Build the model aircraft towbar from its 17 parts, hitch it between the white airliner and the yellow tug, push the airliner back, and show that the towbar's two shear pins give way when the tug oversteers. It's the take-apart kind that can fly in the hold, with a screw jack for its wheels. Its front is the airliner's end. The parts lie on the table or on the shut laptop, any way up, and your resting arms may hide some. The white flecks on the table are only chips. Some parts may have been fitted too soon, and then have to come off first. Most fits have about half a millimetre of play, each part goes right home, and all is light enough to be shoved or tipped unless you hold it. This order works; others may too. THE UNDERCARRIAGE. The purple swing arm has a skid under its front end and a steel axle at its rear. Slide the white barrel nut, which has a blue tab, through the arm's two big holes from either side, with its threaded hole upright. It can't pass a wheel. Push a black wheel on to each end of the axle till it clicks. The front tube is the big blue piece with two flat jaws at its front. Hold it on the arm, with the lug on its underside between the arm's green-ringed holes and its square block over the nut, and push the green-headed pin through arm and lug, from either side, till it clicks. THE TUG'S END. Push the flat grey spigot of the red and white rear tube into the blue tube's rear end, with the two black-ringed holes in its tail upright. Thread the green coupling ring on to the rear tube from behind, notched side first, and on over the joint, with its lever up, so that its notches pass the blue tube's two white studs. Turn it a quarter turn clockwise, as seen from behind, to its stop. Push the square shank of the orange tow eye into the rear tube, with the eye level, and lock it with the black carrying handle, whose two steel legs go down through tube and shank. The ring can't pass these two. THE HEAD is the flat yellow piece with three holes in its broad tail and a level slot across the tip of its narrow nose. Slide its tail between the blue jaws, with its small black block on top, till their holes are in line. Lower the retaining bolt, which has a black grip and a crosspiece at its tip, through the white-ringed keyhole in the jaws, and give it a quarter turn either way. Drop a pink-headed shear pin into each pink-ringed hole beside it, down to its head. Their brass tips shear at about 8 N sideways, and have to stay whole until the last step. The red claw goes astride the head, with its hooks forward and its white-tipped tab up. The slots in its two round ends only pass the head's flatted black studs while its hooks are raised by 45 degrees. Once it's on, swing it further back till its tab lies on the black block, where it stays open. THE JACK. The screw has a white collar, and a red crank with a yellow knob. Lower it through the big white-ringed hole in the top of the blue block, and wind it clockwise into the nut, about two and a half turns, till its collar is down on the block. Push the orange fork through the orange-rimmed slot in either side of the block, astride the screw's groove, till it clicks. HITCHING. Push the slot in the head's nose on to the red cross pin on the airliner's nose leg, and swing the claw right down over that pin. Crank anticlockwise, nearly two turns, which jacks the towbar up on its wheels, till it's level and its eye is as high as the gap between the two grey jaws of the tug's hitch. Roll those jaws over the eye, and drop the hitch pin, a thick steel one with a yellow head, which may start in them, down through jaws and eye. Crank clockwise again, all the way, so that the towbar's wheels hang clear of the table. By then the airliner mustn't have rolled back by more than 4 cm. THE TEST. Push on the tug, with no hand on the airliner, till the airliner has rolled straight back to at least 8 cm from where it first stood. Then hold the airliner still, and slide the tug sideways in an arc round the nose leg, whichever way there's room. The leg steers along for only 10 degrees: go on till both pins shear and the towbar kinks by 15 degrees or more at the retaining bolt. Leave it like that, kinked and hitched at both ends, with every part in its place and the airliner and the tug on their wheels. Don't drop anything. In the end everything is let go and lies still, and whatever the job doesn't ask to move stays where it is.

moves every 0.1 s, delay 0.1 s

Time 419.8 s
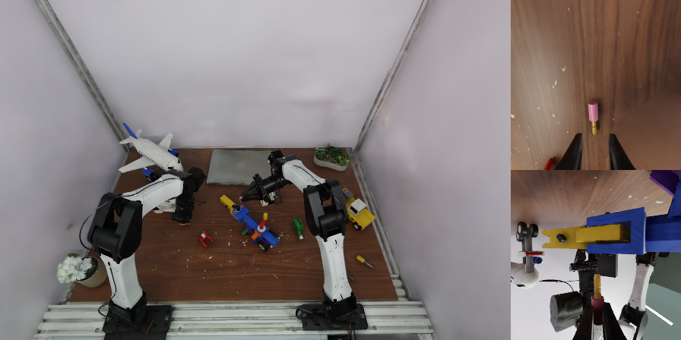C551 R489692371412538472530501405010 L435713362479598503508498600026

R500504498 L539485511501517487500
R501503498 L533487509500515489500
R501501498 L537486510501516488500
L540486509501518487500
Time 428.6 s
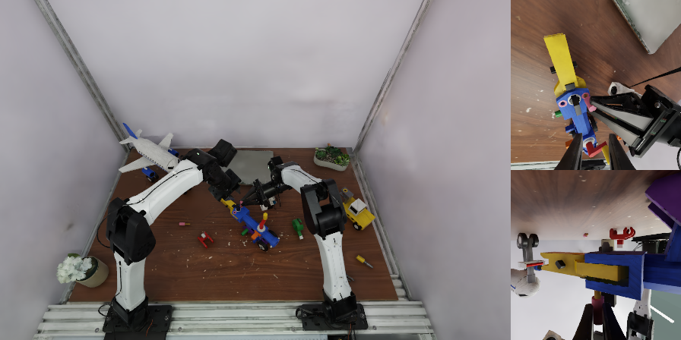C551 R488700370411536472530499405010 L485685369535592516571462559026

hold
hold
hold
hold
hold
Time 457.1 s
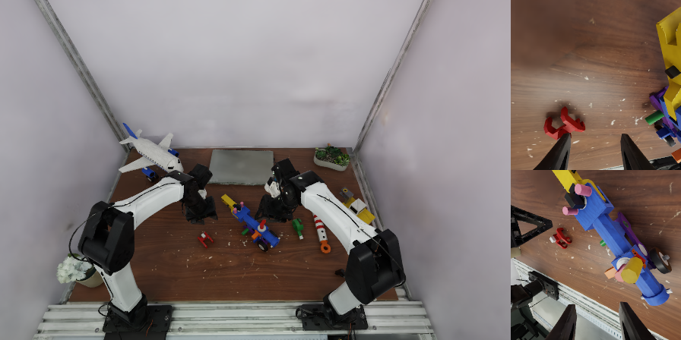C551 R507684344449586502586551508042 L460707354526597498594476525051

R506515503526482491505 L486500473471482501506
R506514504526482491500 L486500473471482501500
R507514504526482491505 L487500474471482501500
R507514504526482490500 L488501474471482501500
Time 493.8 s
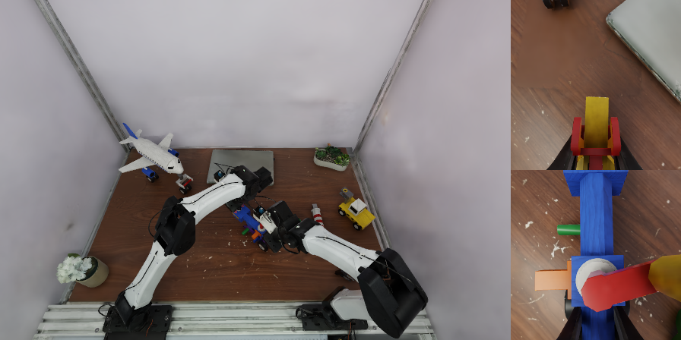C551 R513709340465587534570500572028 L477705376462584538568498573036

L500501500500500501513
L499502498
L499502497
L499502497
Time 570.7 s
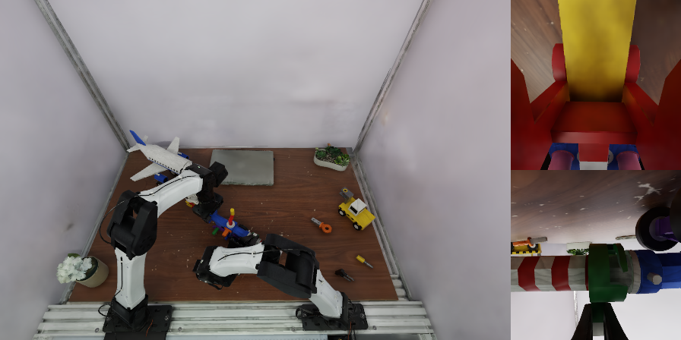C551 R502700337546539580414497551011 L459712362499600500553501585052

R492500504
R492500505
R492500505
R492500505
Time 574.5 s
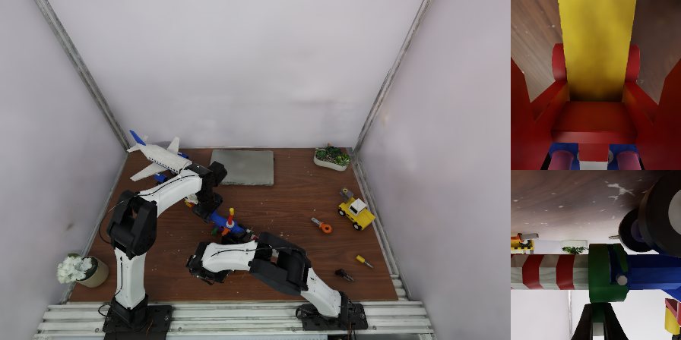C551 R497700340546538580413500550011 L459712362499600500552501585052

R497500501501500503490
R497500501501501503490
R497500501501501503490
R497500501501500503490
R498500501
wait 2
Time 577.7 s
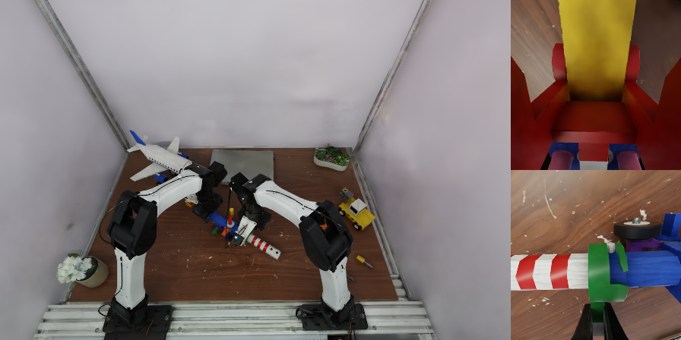C551 R500707348493600494416497554011 L459712362499600500552501585052

R497510493480499511500
R498511494482500509500
R498511496484500508500
R498511497486500506500
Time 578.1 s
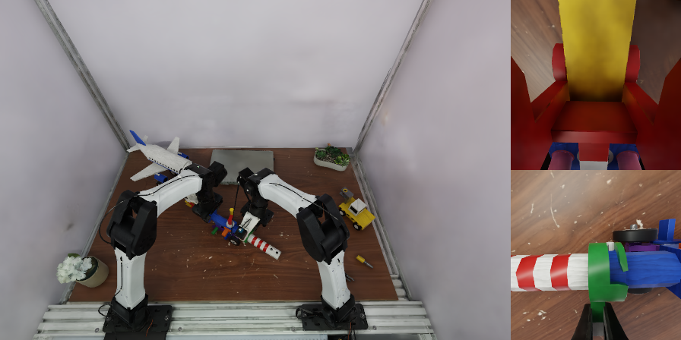C551 R501708348485597481416497554011 L459712362499600500552501585052

R498510496490501504500
R498509496493501503500
R498508497495501501500
R499508497495501501500
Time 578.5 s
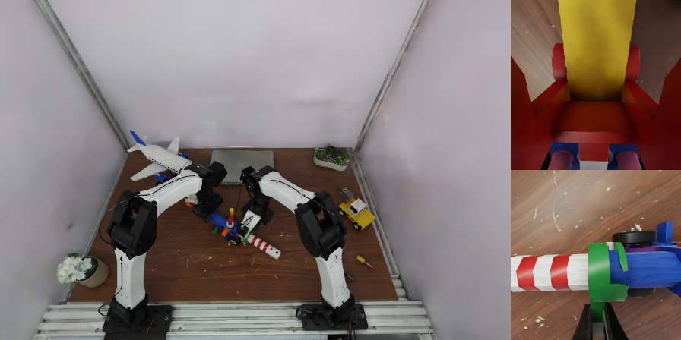C551 R501709348482595475416498554011 L459712362499600500552500585052

R499508497495501501500
R499508497495501501500
R499508497496501500500
R499507498497500499500
R499507498
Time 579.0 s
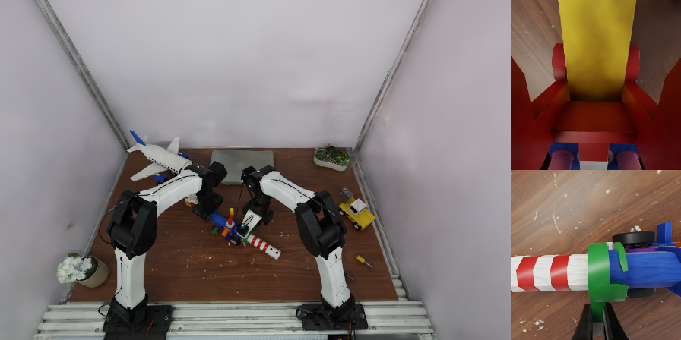C551 R501709348480594474416497554011 L459712362499600500552500585052

R499507498
R499507498
R499507498
R499507497496500501508
R499507497494500502500
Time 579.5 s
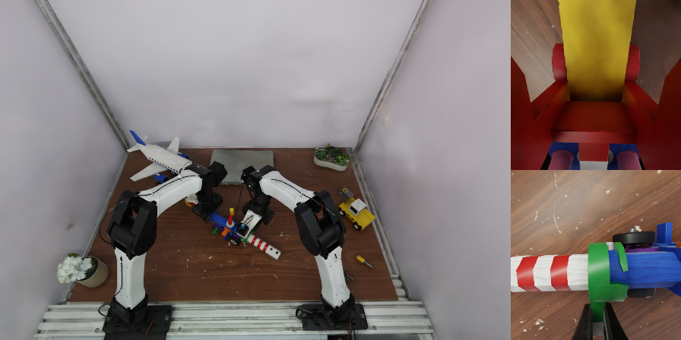C551 R501709348480594473416498554011 L459712362499600500552500585052

R499507497492500503500
R499506497491500503500
R499505497493500502500
R499504497495500501500
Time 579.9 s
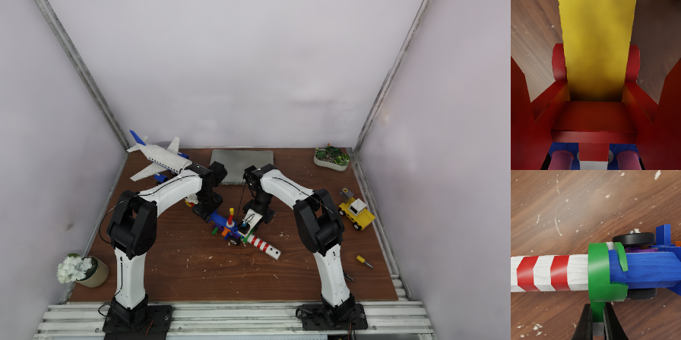C551 R501710348477592467416498554011 L459712362499600500552500585052

R499504497497500501500
R499504497
R499504498
R499504497
R499504497
R499504497
R499504497
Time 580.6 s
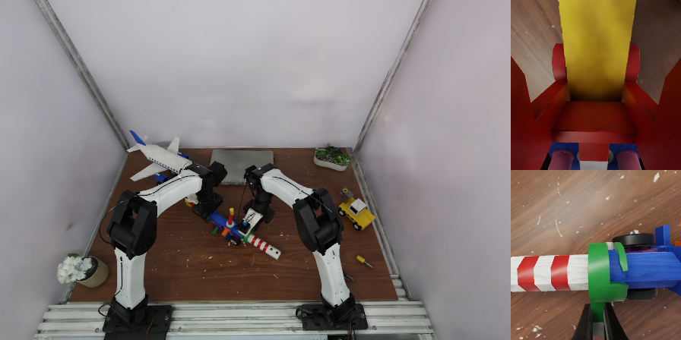C551 R500710348477591467416498554011 L459712362499600500552500585052

R499504497
R499504497498501500518
R499504497498501500518
R500502495497500499510
R501496490496500499500
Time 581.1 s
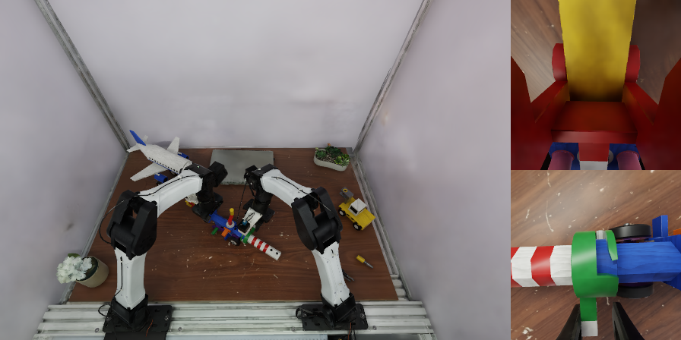C551 R500712350475592468416496555028 L459712362499600500553501585052

R502495489496500499500
R502495490496500499500
R508482494496501498500
R514469499495502496500
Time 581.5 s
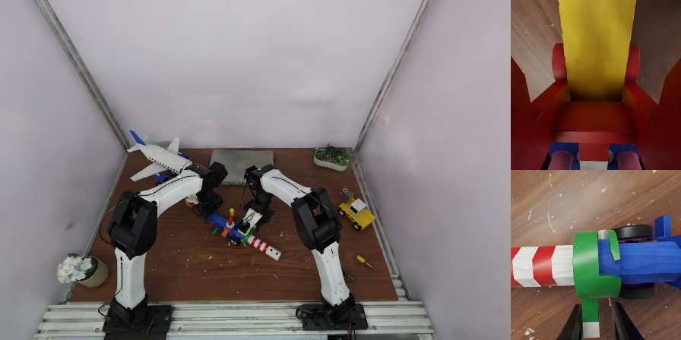C551 R500712349476591467416499555028 L459712362499600500553501585052

R521469511499509495500
R528475521502516493500
R535491518502521490500
R535494518503522489500
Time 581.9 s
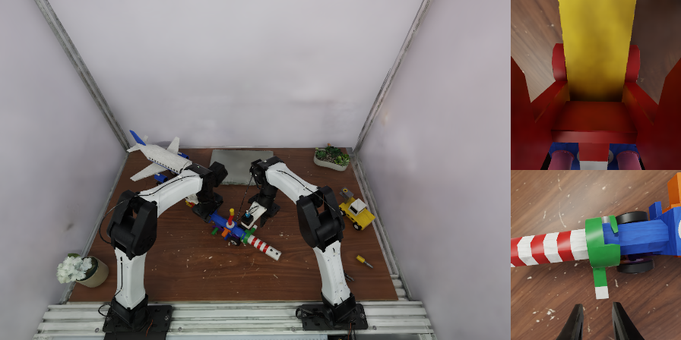C551 R506706352477591466423504563028 L459712362499600500553501585052

R534495515504523489500
R534495515505523489500
R534496514506524490500
R534496515507524490500
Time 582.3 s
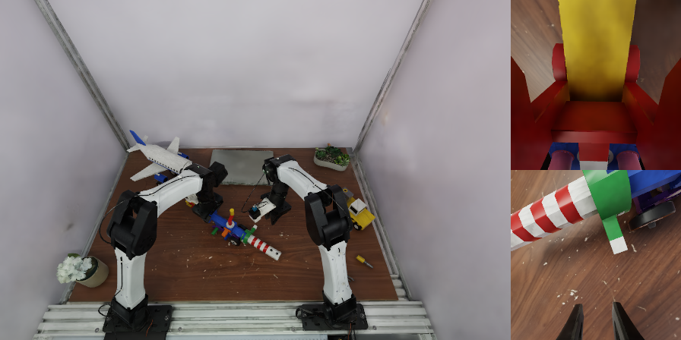C551 R517707355481593469441514579028 L459712362499600500553501585052

R534497515507524490507
R534497516507524490507
R534498515507524490508
R534497513507524490500
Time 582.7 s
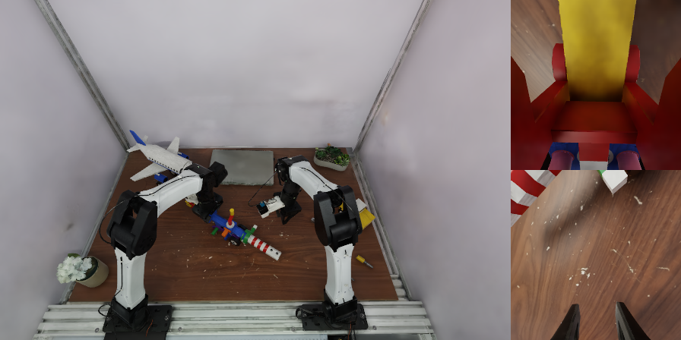C551 R530709357485596475467519592036 L459712362499600500553501585052

R534497512507524489506
R534496511508524489500
R535496510508524490507
R535497509508524490505
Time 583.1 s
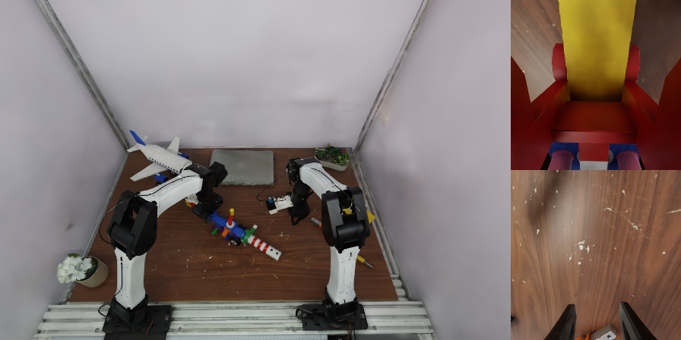C551 R540710358490597478493521598044 L459712362499600500553501585052

R535496509508524490506
R535497508508524489500
R535497507508524489507
R535497506508524489505
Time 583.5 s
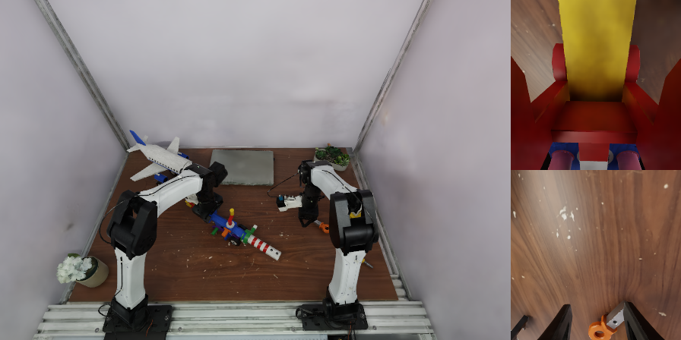C551 R549712357494598481516520597050 L459712362499600500553501585052

R535496505508525489506
R534496504509524489500
R524495506508517492500
R522494506508515492500
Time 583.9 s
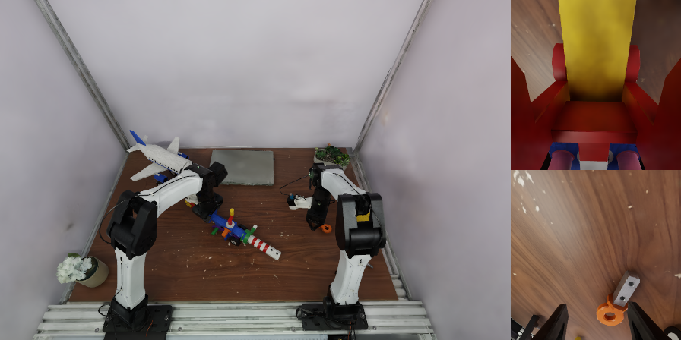C551 R559713355499598483541516590057 L459712362499600500553501585052

R521494507508514493500
R522495504508514493500
R518494506508511494500
R515494506507509494500
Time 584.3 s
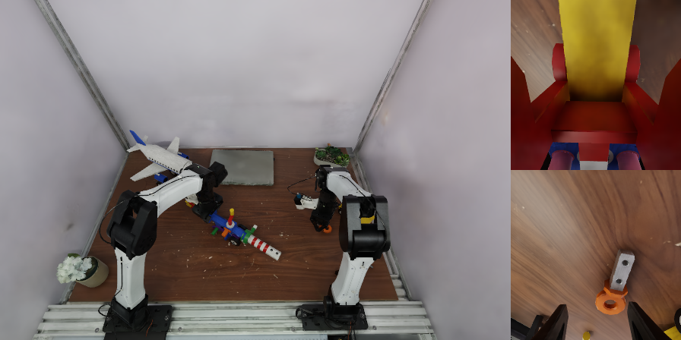C551 R566713354503599484556512582057 L459712362499600500553501585052

R512494506507507495500
R513494505507507495500
R513494504506507496500
R513493505507506496500
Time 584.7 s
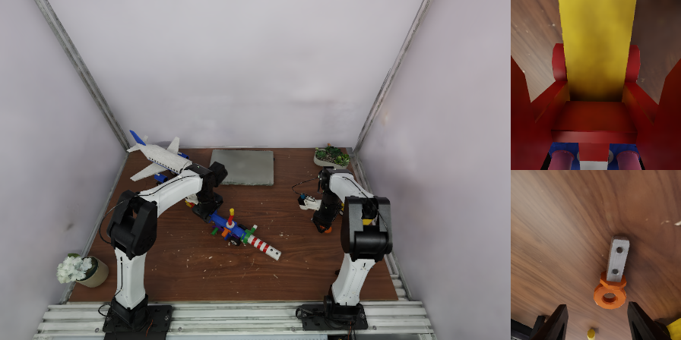C551 R568714353504599484561510578057 L459712362499600500553501585052

R513493505506506496500
R511493505506504496500
R508493507506503496500
R505493507506501497500
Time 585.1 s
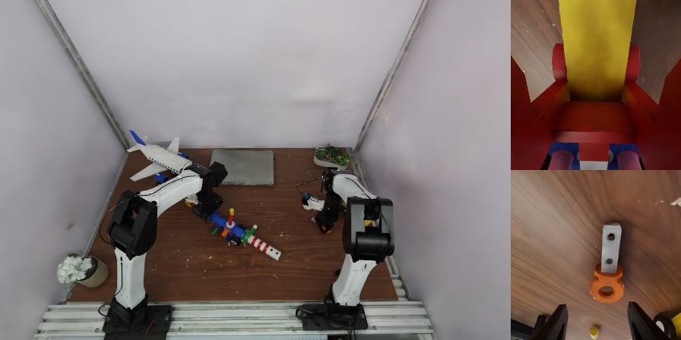C551 R570714352505599484566509575057 L459712362499600500553501585052

R505493508506500497500
R504493508506500497500
R504493508506500498500
R503494507505500498500
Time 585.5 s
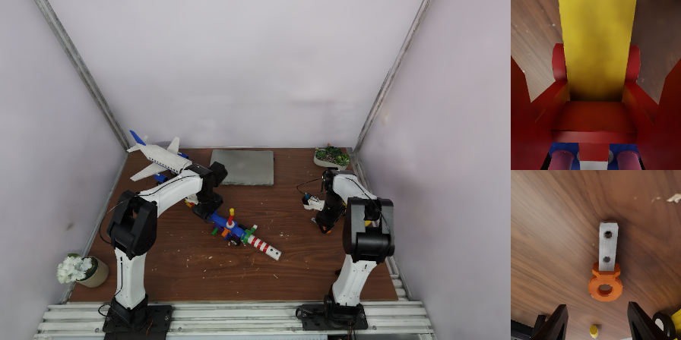C551 R571714352506599485567507574057 L459712362499600500553501585052

R502496505504500499500
R502499503
hold
hold
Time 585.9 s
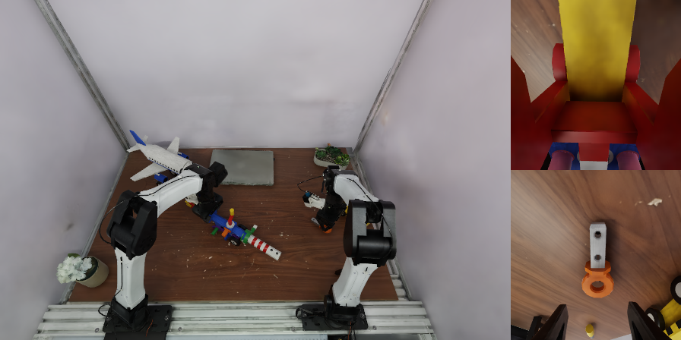C551 R571712354508599489567503574057 L459712362499600500553501585052

hold
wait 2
R500509502502500499500
R500516504503500498500
R500516505504500497500
